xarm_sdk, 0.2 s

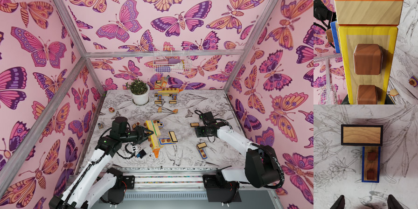R 286 -234 69, 35 6 -93, 7 -100 -3, 52. L 192 100 249, 27 -87 -41, -12 39 -91, 31. Camera -121 59 908, 62 1 -79, -1 -100 -2
right.set_servo_cartesian([285.6, -234.4, 69.1, -178.0, -21.0, 3.4])
right.set_gripper_position(489)
left.set_servo_cartesian([192.1, 100.3, 248.9, -114.3, 0.4, -162.7])
left.set_gripper_position(291)

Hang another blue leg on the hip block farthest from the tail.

right.set_servo_cartesian([291.1, -240.1, 68.1, -179.7, -22.3, 2.4])
right.set_gripper_position(500)
left.set_servo_cartesian([192.2, 100.2, 249.1, -114.3, 0.4, -162.7])
left.set_gripper_position(0)
